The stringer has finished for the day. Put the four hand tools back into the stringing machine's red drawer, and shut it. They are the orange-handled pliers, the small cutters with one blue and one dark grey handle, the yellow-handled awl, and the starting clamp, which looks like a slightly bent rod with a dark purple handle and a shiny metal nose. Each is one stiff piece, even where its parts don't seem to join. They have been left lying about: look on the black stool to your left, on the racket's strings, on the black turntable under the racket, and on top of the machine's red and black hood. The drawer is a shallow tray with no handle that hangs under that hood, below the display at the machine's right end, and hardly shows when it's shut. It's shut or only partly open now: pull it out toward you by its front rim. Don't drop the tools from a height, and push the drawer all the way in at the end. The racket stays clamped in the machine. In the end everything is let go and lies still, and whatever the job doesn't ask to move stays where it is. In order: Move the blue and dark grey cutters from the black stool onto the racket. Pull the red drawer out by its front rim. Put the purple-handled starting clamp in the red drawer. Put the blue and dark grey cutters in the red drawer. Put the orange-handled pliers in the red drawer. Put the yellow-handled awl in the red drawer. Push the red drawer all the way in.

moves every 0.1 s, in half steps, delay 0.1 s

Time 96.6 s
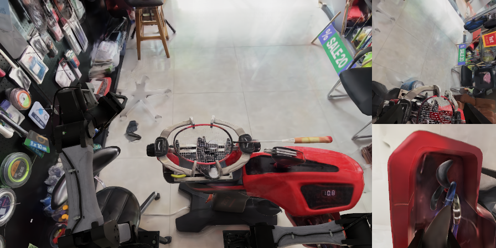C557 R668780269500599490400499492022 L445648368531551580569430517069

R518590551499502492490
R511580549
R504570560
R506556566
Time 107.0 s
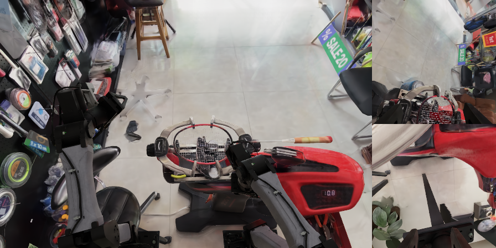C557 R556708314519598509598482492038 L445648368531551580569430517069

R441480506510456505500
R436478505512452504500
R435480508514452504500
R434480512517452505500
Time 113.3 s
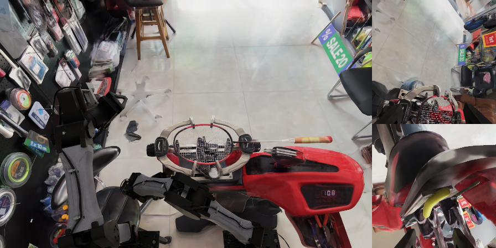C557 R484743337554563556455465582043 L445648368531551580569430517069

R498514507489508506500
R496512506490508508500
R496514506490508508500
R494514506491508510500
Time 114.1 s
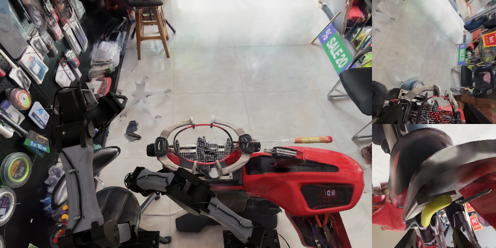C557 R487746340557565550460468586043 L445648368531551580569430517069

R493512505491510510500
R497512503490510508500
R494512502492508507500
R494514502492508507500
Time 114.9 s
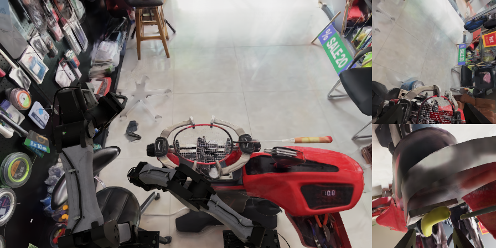C557 R489749343559567544467470590043 L445648368531551580569430517069

R499516503491512510500
R499518504491512510500
R494518500493510509500
R489518498493506509500
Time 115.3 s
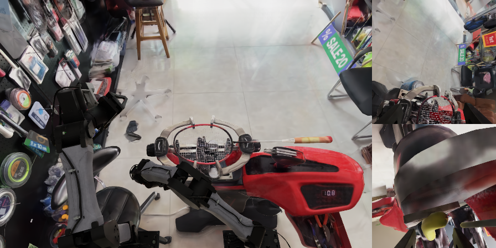C557 R491750344560569540471472591043 L445648368531551580569430517069

R483514495494504508500
R483510495494504508500
R483510495494504508500
R483510495494504508500
R483510495494504508500
R483510495494504508500
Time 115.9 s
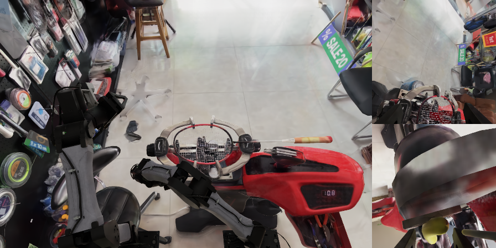C557 R492751344560569539472472592043 L445648368531551580569430517069

R487510494496504508500
R494510494496504506500
R495510493
R500500500500500500500
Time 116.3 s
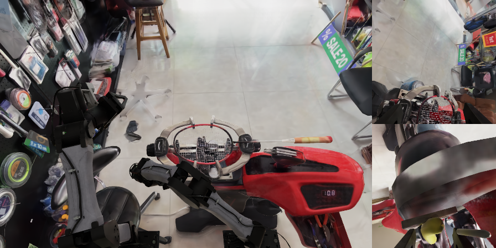C557 R490751344559571539473472592043 L445648368531551580569430517069

hold
hold
hold
R500500500500500500460
R500500500500500500460
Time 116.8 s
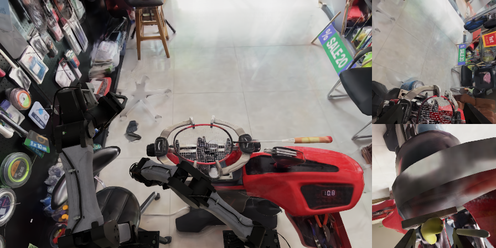C557 R490751344559571538473473593033 L445648368531551580569430517069

R501498502502498499476
R501498502502498499476
R501498502502500499476
R497494499
R492488496
R489484493
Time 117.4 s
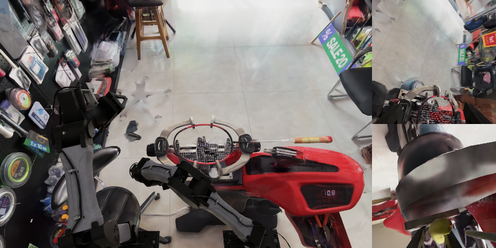C557 R490751344559572537474473593024 L445648368531551580569430517069

R489480491
R494480489
R501480489
R509482489499500492490
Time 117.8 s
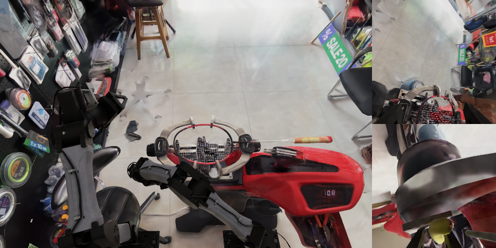C557 R487751344557573538475472593024 L445648368531551580569430517069

R512482492499500492490
R512482492499500492490
R512482492499500492490
R509484495500500494490
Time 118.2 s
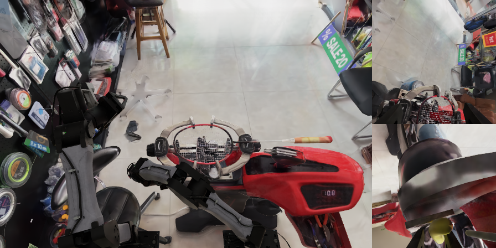C557 R488751343558573537475472593024 L445648368531551580569430517069

R506486498
R503490501
R501494502
R499494504
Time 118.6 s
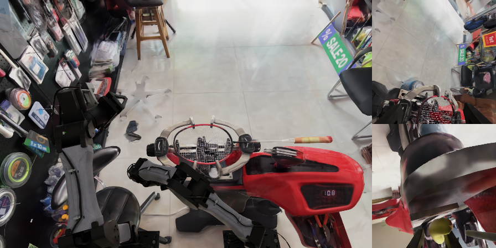C557 R489749342560571536474474593024 L445648368531551580569430517069

R499496504
R499496504
R498496505
R499496503
R499496503
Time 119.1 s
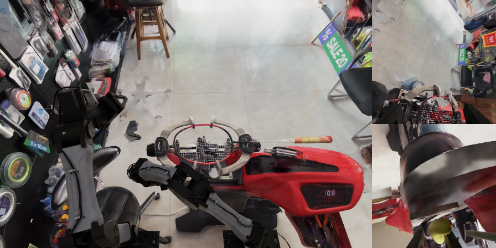C557 R489749343560571537474474593024 L445648368531551580569430517069

R499496503
hold
hold
R488490489506488498490
R476480481511478496490
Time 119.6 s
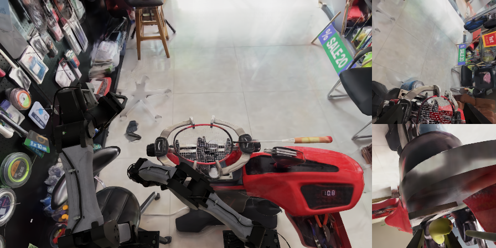C557 R489749343560571538474473593024 L445648368531551580569430517069

R469472464513470495490
R464466457515466495490
R463460460516470499490
R464462464517472500490
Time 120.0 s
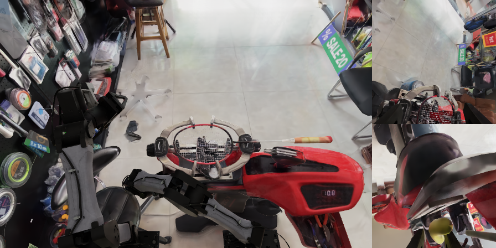C557 R484746336557565550459471586024 L445648368531551580569430517069

R467446452512484511490
R467430442509496520490
R474406443504508537490
R488390447501516546490
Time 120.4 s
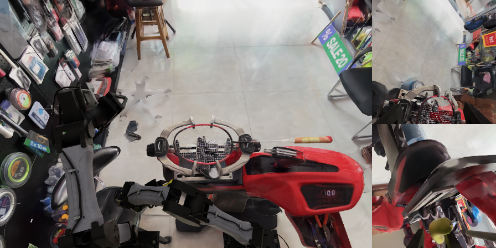C557 R478739328549564559451463579024 L445648368531551580569430517069

R504390456495520553490
R518400460492522551490
R524420464488522551490
R523432469488522551490
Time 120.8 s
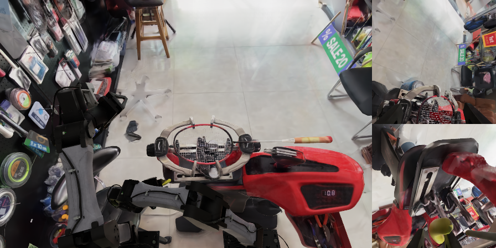C557 R477720323535574558468451581024 L445648368531551580569430517069

R524440477487524555490
R520440485489526559490
R521442495488528563490
R523444500488528563490
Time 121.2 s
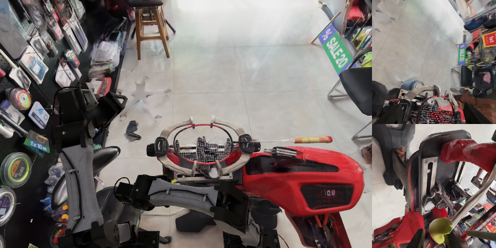C557 R484707319523582553487449585024 L445648368531551580569430517069

R528450507490530563490
R529452511489532561490
R534460518491536558490
R536464524492538556490
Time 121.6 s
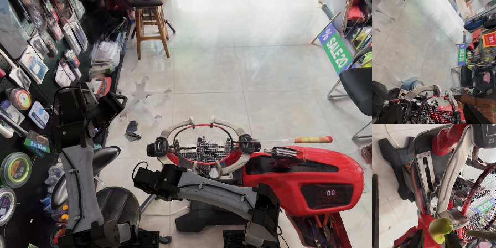C557 R494696321510587548512451586024 L445648368531551580569430517069

R517480518494528544490
R518482521495528540490
R524486528495530540490
R521490524495528535490
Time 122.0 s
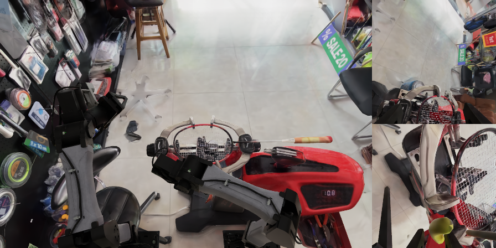C557 R504691324505589545534456583024 L445648368531551580569430517069

R531486529497532535490
R533486529497534535490
R526494525496530531490
R535494528497534528490
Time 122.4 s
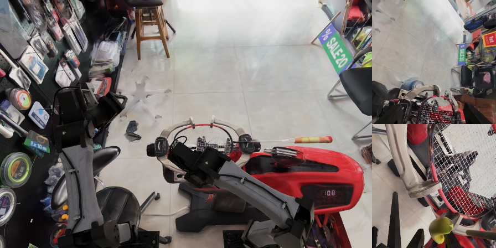C557 R514689328505590544553461575024 L445648368531551580569430517069

R541496526495536527490
R534500520496530525490
R544504518495534523490
R551506514495536521490
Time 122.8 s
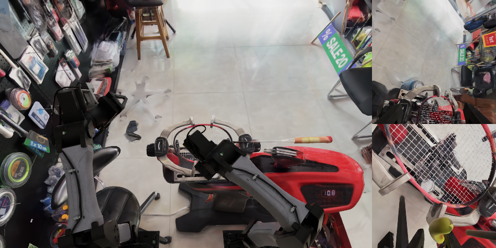C557 R523687333506590542569465564024 L445648368531551580569430517069

R538508512494530519490
R546508510494534519490
R551512508492536520490
R540512505493530517490
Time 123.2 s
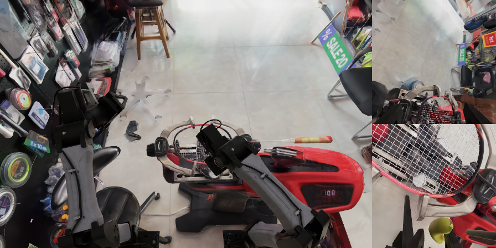C557 R534687335510592538581470551024 L445648368531551580569430517069

R546514503493534517490
R549518500493538517490
R564522497491546518490
R569524493491550518490
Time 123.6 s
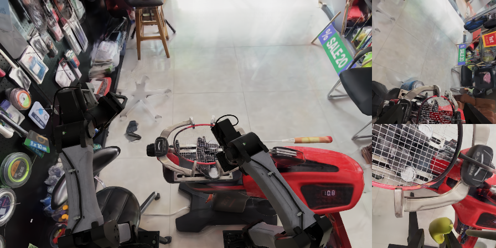C557 R545689335515594532590474534024 L445648368531551580569430517069

R563528487489548518490
R562532483489550518490
R557536480489550518490
R554538477492550520490
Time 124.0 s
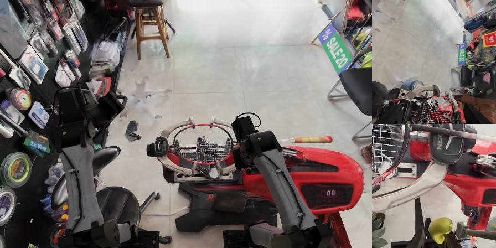C557 R559693333520596520597478509024 L445648368531551580569430517069

R550540474492550520490
R548542473492550520490
R524530483497534516490
R518530485497530516490
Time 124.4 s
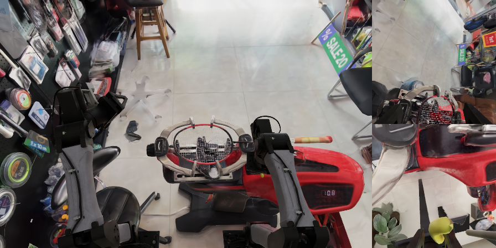C557 R571698328521598508597481483024 L445648368531551580569430517069

R517530488498528513490
R523532486496532514490
R512526492500522513490
R505524496500518513490
